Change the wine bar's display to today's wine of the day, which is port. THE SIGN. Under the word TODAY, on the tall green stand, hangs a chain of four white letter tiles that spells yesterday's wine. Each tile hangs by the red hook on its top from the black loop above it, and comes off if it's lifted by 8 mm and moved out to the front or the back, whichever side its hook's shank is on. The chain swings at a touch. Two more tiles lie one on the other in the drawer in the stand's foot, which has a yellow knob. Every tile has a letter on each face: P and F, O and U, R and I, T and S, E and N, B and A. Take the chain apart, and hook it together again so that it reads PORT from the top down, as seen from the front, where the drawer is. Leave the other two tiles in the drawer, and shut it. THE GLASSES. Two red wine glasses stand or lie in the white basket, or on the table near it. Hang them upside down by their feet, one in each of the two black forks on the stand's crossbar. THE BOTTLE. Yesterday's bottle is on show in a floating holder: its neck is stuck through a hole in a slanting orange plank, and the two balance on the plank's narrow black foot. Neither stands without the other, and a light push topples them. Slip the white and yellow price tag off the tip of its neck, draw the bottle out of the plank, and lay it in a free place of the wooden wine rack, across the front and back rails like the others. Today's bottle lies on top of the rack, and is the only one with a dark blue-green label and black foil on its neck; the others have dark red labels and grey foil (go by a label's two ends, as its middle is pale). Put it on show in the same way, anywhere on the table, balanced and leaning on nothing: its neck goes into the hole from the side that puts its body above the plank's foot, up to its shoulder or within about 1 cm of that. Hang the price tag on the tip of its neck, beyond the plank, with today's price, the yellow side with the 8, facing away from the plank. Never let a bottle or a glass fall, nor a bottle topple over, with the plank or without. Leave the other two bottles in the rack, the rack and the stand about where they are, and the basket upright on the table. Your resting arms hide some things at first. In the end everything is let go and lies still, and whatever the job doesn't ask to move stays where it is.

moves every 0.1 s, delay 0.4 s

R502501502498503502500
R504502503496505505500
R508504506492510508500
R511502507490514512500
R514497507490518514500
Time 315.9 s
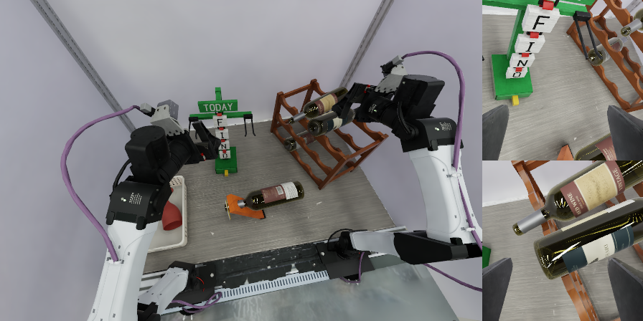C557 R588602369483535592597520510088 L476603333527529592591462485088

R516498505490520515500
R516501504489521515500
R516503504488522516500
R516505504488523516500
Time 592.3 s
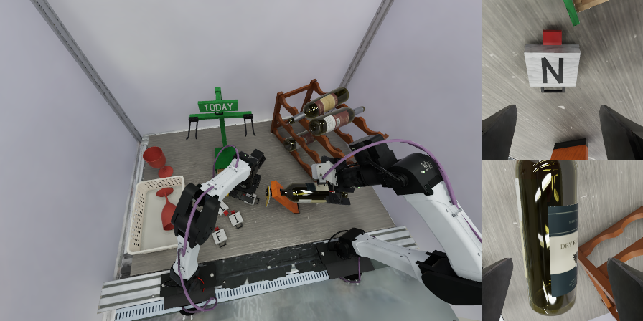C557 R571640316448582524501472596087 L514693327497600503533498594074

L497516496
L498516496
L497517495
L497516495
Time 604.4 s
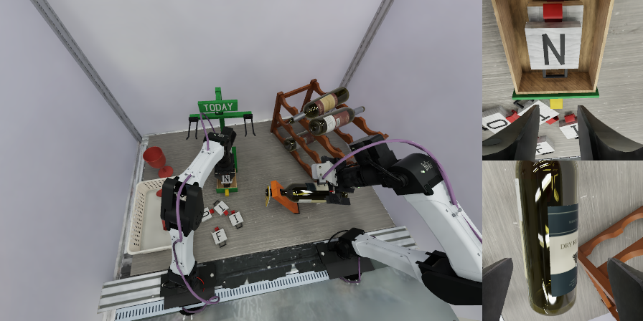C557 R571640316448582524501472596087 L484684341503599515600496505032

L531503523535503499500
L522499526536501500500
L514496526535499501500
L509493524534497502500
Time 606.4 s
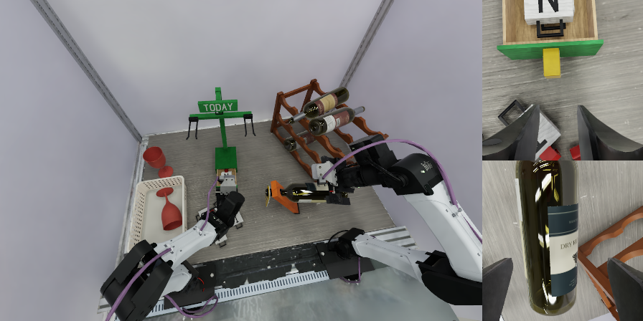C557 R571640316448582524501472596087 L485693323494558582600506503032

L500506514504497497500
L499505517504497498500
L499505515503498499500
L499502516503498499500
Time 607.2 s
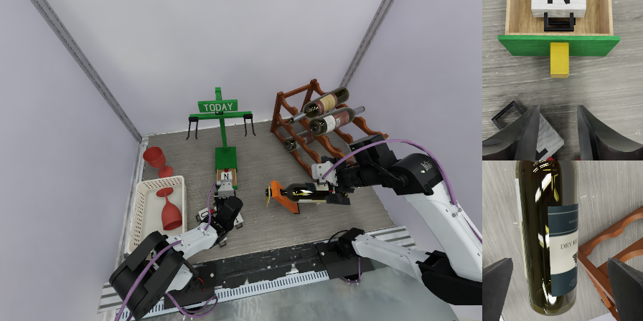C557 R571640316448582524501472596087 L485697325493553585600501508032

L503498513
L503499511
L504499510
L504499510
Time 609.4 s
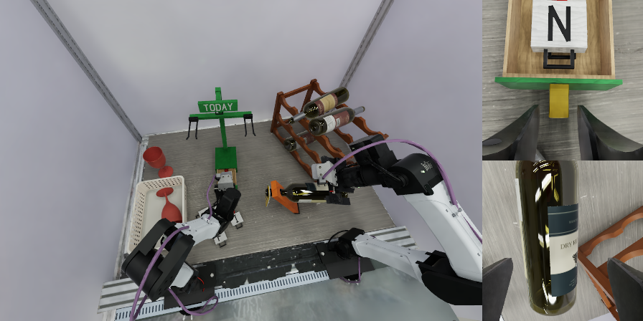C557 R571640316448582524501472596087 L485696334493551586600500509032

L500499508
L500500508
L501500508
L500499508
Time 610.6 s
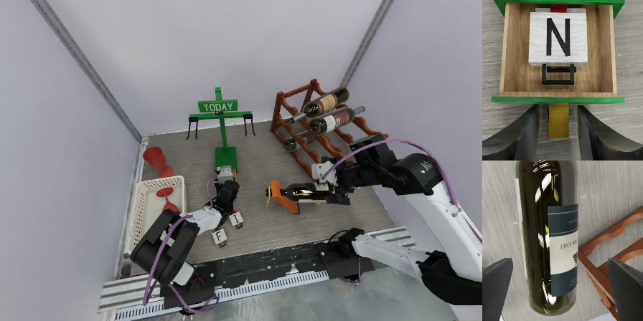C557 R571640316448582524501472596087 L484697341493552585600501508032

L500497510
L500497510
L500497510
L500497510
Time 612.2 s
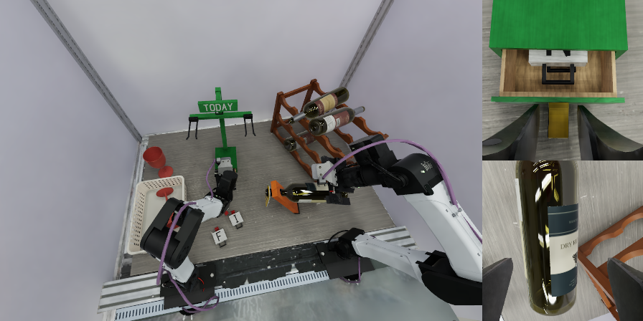C557 R571640316448582524501472596087 L483697352493552585600500508032

L500497510
L500497510
L500497509
L500498508
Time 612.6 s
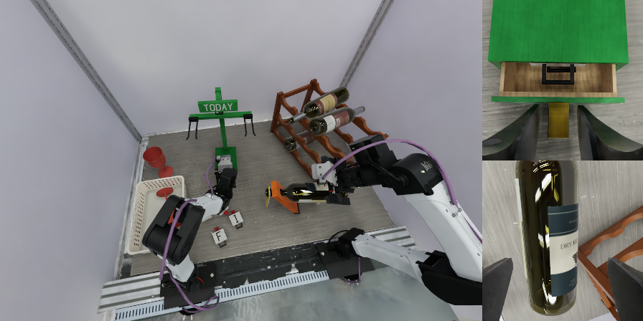C557 R571640316448582524501472596087 L483697355493552585600500508032

L500498506
L500499505
L500499505
L500499505
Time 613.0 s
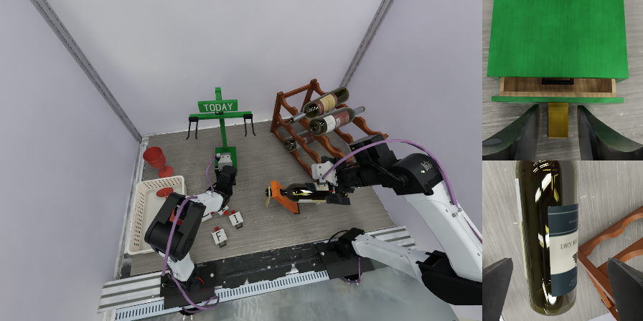C557 R571640316448582524501472596087 L483696357493551586600500508032

L500499506
L500499505
L500499505
L500499505
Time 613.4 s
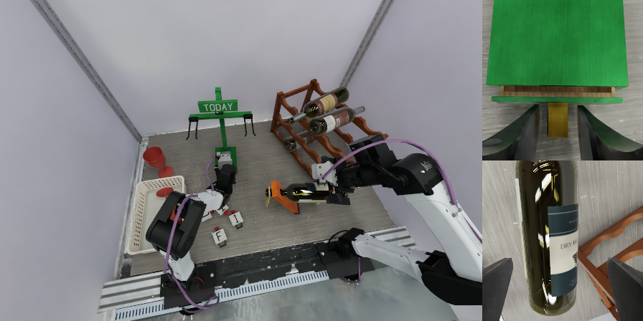C557 R571640316448582524501472596087 L483696358493551586600500508032

L500499505
L500499505
L500499506
L500500500
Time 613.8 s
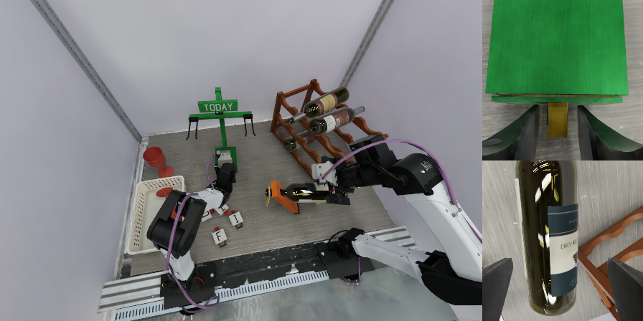C557 R571640316448582524501472596087 L483696360493551586600500508032

L500500500500500500500
hold
hold
L500490492
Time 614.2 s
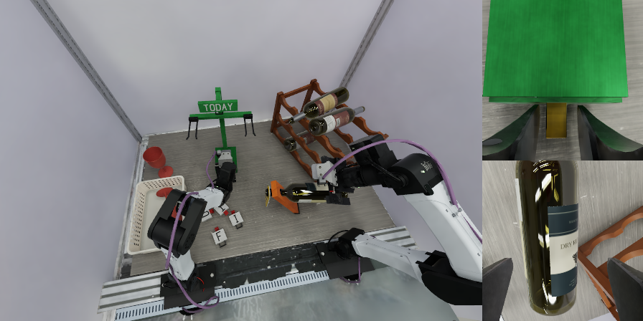C557 R571640316448582524501472596087 L483697360494552585600501507032

L501482483
R494498503496502500486 L499470475501502499500
R487497507493504501486 L498459468502504499500
R487497507493505501489 L496466470501504499500
R480495509491506502500 L496470470501507499500
R477495508489508503500 L494477469499510500500
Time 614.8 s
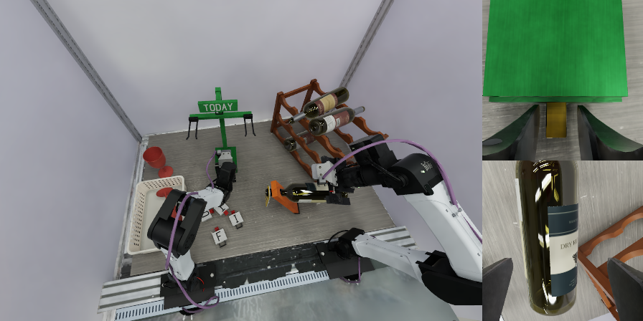C557 R571641316448582524501472596084 L483694359494552585600500507032

R472489510489510504500 L492477464498513501500
R478491506491508504500 L493481472499511501500
R476494505490509503500 L491478474501512500500
R473494505488510503500 L492481472501514500500
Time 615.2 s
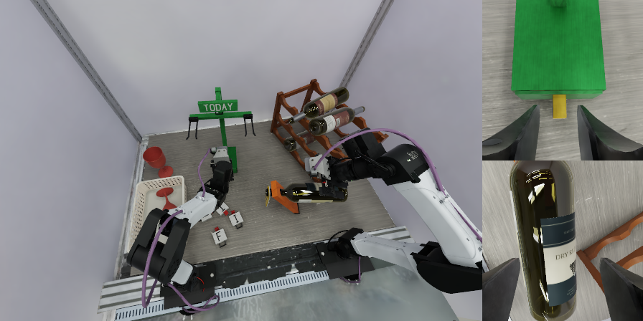C557 R566641319450584519506481598074 L482680354499545589600496503032

R467491508487511504500 L490481467500516500500
R474494505489509503500 L494484472500513500500
R473495502488510502500 L497481473502515500500
R470493500488510503500 L498485470501516500500
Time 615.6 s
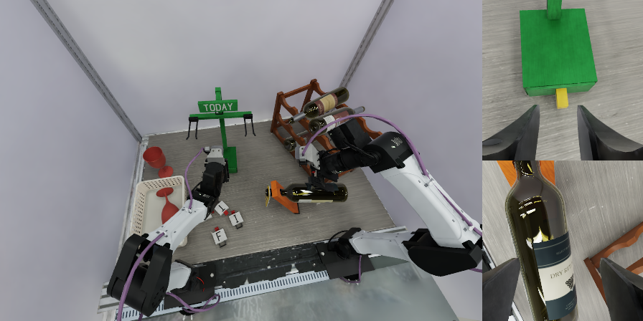C557 R559639323450585516514490598074 L479669349508540591600495494032

R462491503487512503500 L494483467502518500500
R471495501489510502500 L496488471501514500500
R471498499488511501500 L500486471502516500500
R468497496487512500500 L503489469501517500500
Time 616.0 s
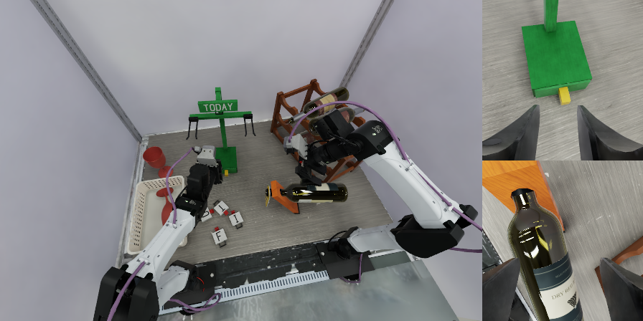C557 R551638326450586512523500597074 L476658345518534592598495483032

R460494498487513501500 L500485466502519499500
R469497498489510500500 L501487471502515499500
R470502495489512498500 L505483470504516499500
R468503491489514498500 L507482469504517499500
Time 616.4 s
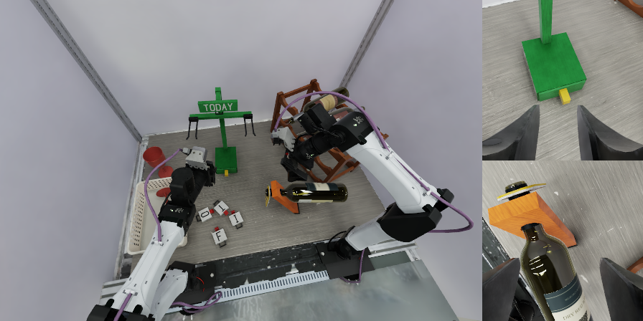C557 R541638328450586508533510594074 L472649339528527592596495472032

R461501491489515498500 L504477467505518499500
R457506488489517497500 L503474467506517499500
R458511487489519495500 L507474469506517499500
R460513486490520494500 L510477471505516499500
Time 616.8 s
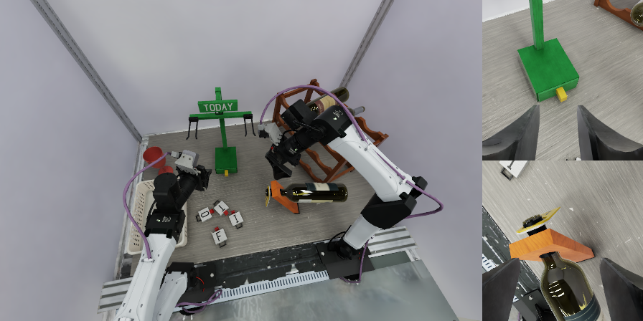C557 R531638329451587504542519589074 L470641332538520590592497462032

R462516482491520494500 L510484475503514499500
R465518481492521494500 L510488478501512499500
R467521479492521493500 L509491481501510499500
R468523479494521494500 L509496485499508499500
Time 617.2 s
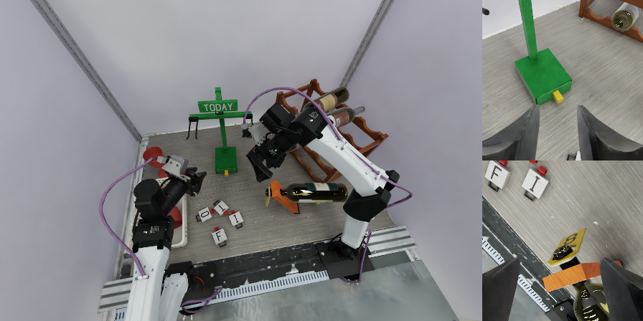C557 R516641325454589502554527580074 L468632326547512588588500453032

R468526478496520494500 L508499488499506499500
R471528477497520493500 L507501491498505499500
R479522484498516495500 L506502493498504499500
R483527483499515494500 L505502493498503499500
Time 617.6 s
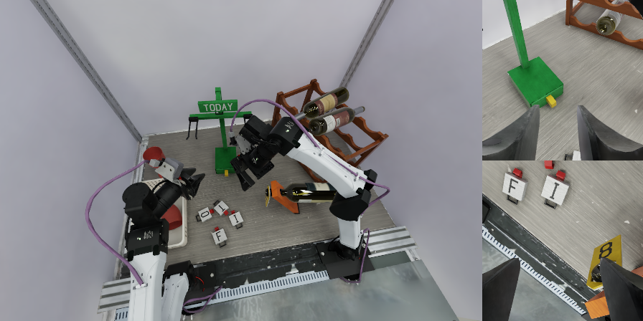C557 R506647318460592500568529568074 L468628322553508584585502447032

R487532480500515493500 L504502494498502499500
R488535474500516492500 L503502495
R489523479501512495500 L502502496
R492516477503511496500 L502501498
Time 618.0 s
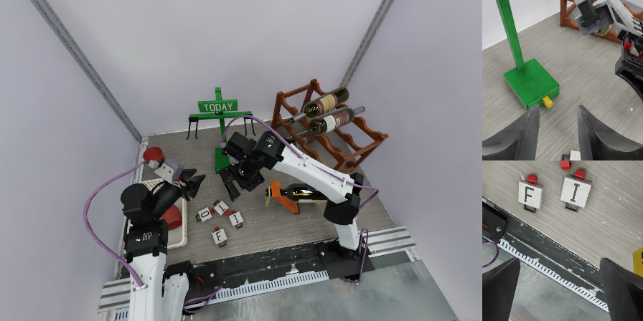C557 R500653310465594501578528556074 L469628321555508583583501445032

R496516476505511496500
R501522471505511494500
R502518462506508494500
R500509461508507497500
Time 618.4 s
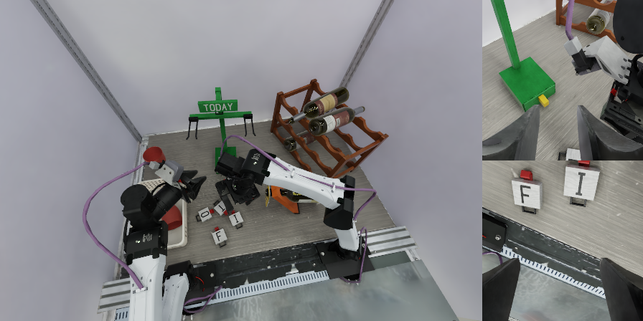C557 R497663302473596502585523548074 L470628320556509582582500443032

R499501465510507499500
R494503468511506498500
R489506470511505497500
R479513479511503496500
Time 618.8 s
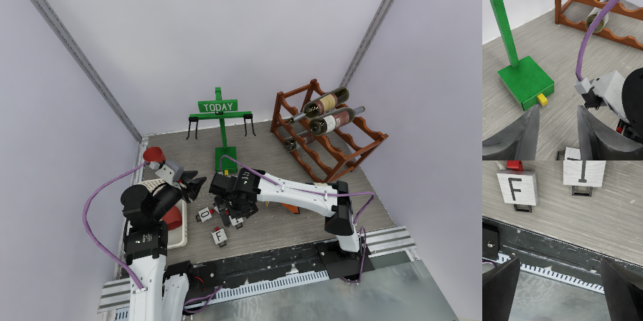C557 R497673289484599505589512543074 L470628320556509582582500443032

R472522487510502494500
R481521497508502493500
R486522506507502492500
R491515510507501493500
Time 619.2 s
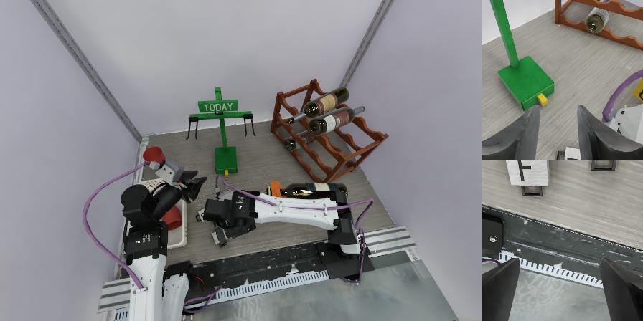C557 R494674279484598511590510543074 L470628320556509582582500443032

R487510511507500496500
R494508510506500496500
R501511511505500495500
R503509512505499495500
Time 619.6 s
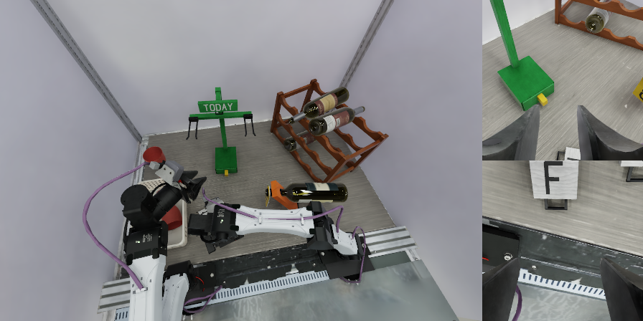C557 R485682277488598514590505543074 L470628320556509582582500443032

R501508514505499496500
R499509513504499497500
R501508512504499496500
R504509512504499496500
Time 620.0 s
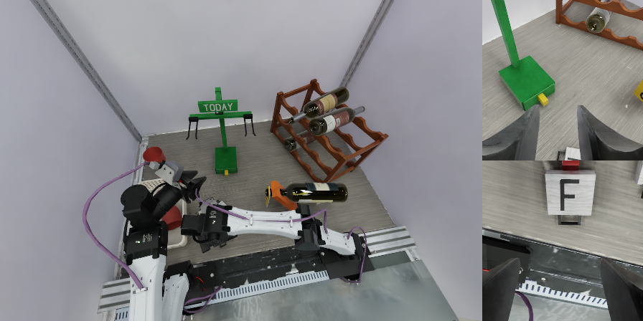C557 R481685278489598515590503543074 L470628320556509582583500444032

R504508511504499497500
R506510509504499497500
R506510508504499497500
R505505508504499498500
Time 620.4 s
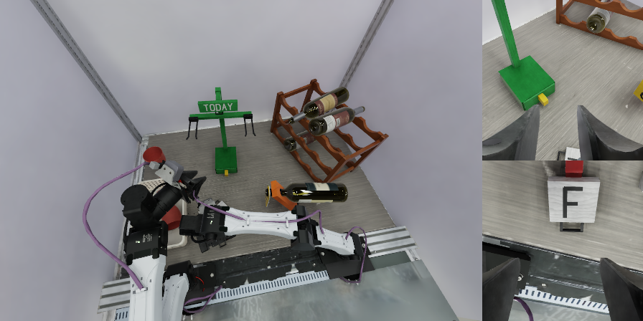C557 R479687279489598515590503544074 L470628320556509582583500444032

R503498508504499500500
R503496508504500500500
R504496508504500499500
R504494508504500500500
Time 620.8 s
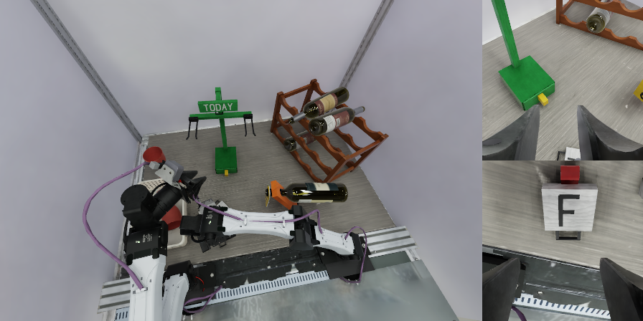C557 R480691279492598515590501544074 L470628320556509582583500444032

R503493507504500500500
R503494506503500500500
R502492504
R501492502
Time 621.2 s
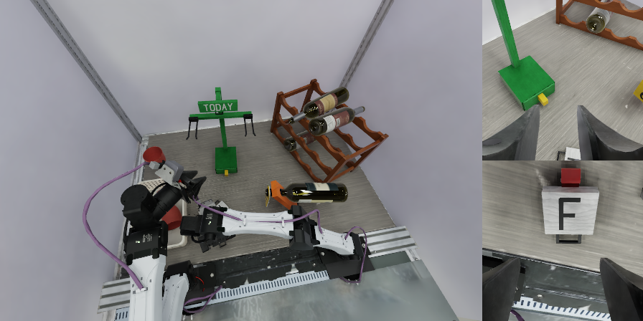C557 R480692279492598516590500544074 L470628320556509582583500444032

R501493500
R501496499
hold
R502502499
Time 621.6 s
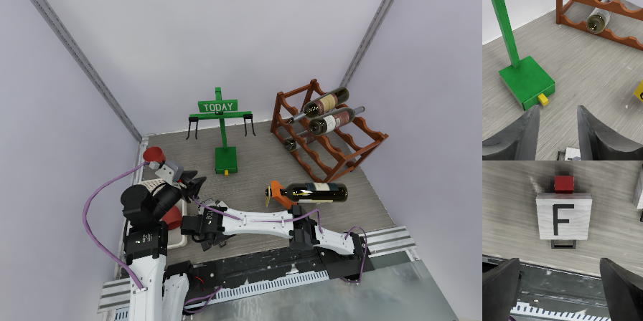C557 R481691281492598519590499544074 L470628320556509582583500444032

R501502499
R501502499
R501502499
hold
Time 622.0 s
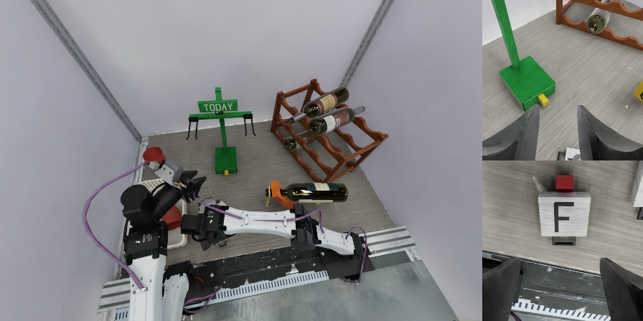C557 R481690281491598519590500544074 L470628320556509582583500444032

hold
hold
hold
hold
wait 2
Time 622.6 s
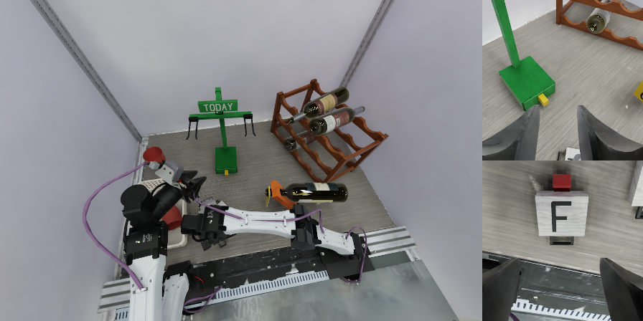C557 R481690281492598519590499544074 L470628320556509582583500444032

R498509500
R498517500
R497517500
R494516501
R491512502500500504500
R491512502500501504500
R492511502500501503500
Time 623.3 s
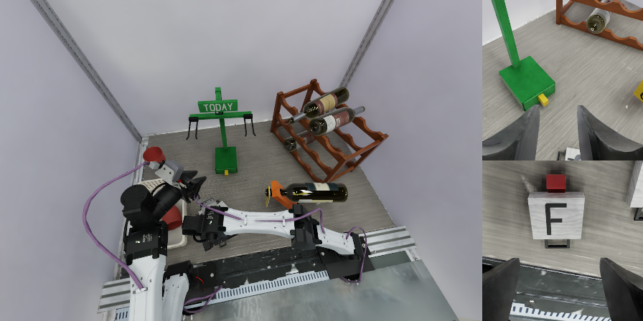C557 R483695281495598519590496544074 L470628320556509582583500444032

R492507502500501504500
R493507502500501503500
R495509502
R494508502
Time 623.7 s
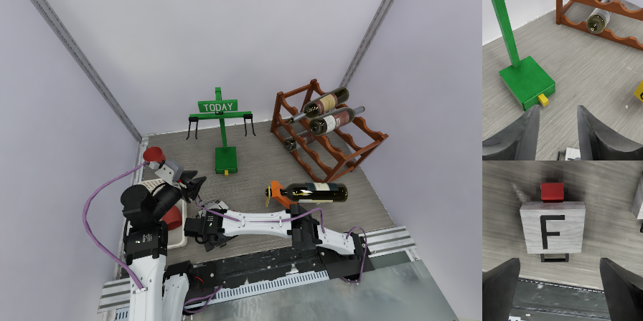C557 R483699281495598519590497544074 L470628320556509582583500444032

R494509502
R495506501
R495504501
R495503501
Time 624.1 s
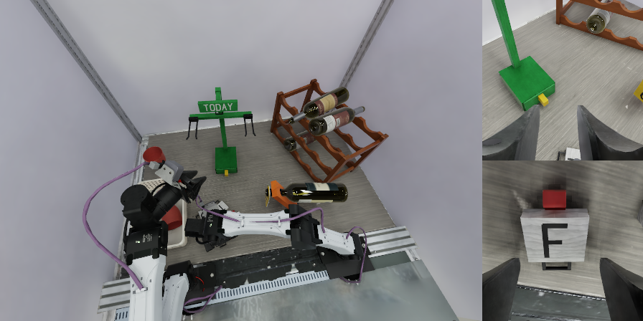C557 R482701281494598519590497544074 L470628320556509582583500444032

R496503501
R496502501
R497502501
R497502501
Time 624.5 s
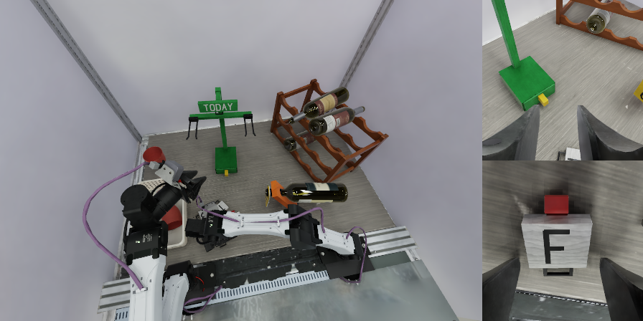C557 R482702281493598519590498544074 L470628320556509582583500444032

R498502501
R499502501
R499502500
R500502500
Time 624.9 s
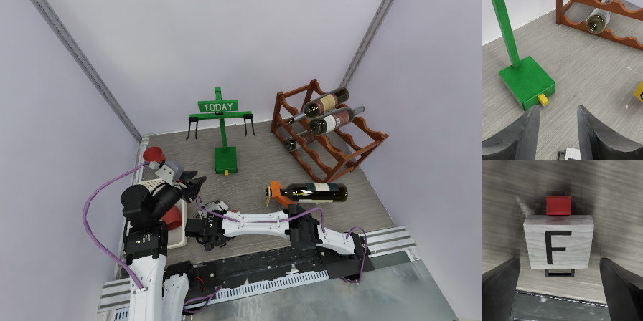C557 R481702281492598519590499544074 L470628320556509582583500444032

R500502499
R500502499
R500502499
R500502499
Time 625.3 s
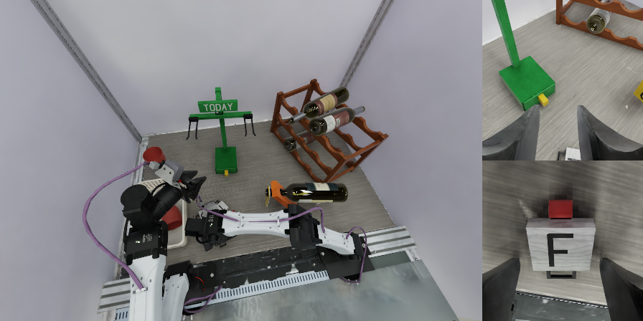C557 R481702282492598519590499544074 L470628320556509582583500444032

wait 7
R500501500500500500468
R500501500500500500468
R500501500500500500477
R500502500500500500493
R500501500500500500493
R500501500500500500493
R500489500
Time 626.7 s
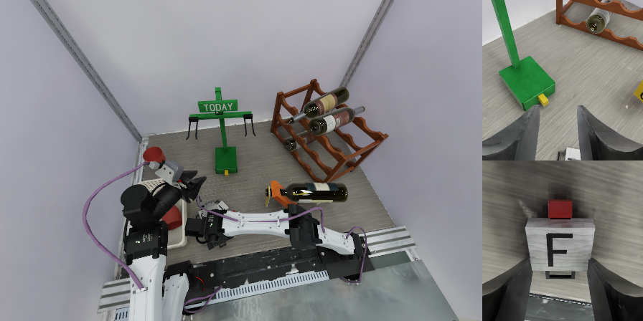C557 R481702282492598519590499544050 L470628320556509582583500444032

R501477500
R502472499499499500490
R503472498498499501490
R509487497493496501490
R513497496489494503490
R513496503484492507490
R506486511481491514490
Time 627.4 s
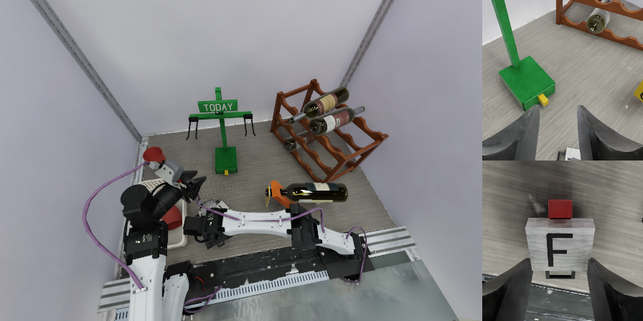C557 R479697282489598519590502544049 L470628320556509582583500444032

R495476521480489521490
R491476526479488524490
R485472526481487527490
R482467524483486529490
